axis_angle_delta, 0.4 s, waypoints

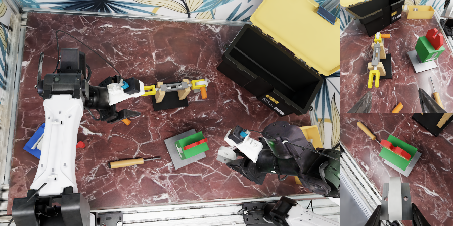R 179 -97 220, 11 42 -90, 77 -61 -19, 40. L 345 173 206, 8 -84 -54, -100 -10 1, 66. Camera 153 197 857, 23 -18 -96, -4 -98 17

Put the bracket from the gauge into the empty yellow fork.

right position: 1.5 6.6 2.4; rotation: -0.46 0.14 -0.87 33.8; gripper: 0.0
left position: 0.1 -0.1 0.1; rotation: -0.75 -0.48 -0.44 0.5; gripper: 6.6
